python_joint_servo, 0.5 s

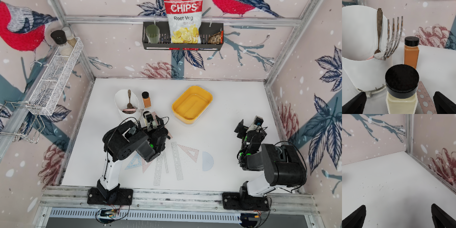R joints -1 88 11 65 19 7, 349 -368 106, 91 -34 -23, -36 -93 -7, 89. L joints -44 117 35 63 -65 -17, 375 164 81, 91 39 -14, 39 -92 -1, 89. Camera -173 17 969, 55 2 -83, 3 -100 -1
right.servo_j([-0.023, 1.540, 0.185, 1.128, 0.328, 0.130])
right.gripper.move(0.089)
left.servo_j([-0.761, 2.040, 0.611, 1.104, -1.134, -0.296])
left.gripper.move(0.089)

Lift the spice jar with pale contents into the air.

left.servo_j([-0.694, 2.073, 0.635, 1.159, -1.046, -0.239])
